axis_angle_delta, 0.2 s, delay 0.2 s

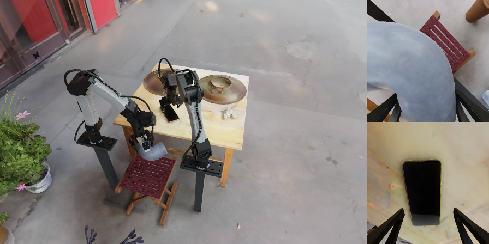R 333 -28 526, 14 11 -98, 63 -78 0, 92. L 19 22 488, -19 -21 -96, -68 73 -3, 79. Camera -657 -395 1408, 70 20 -69, 27 -96 -1

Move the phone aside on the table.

right position: -0.3 0.4 -1.1; rotation: -0.46 0.68 0.57 1.6; gripper: 9.3
left position: 0.0 0.0 0.0; gripper: 3.8
